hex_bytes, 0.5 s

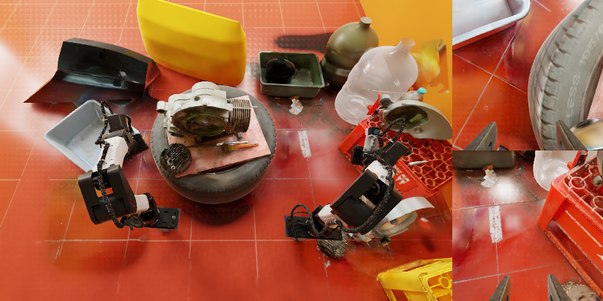R 531 852 440, 15 68 72, 99 -5 -15, 35. L -369 881 460, -9 93 36, 85 -12 52, 56. Camera 1176, 0 89 46, 100 0 0

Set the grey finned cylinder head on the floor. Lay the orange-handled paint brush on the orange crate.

8445AD815A1B80E5CC9BE5D4A265FA81E9B7771661
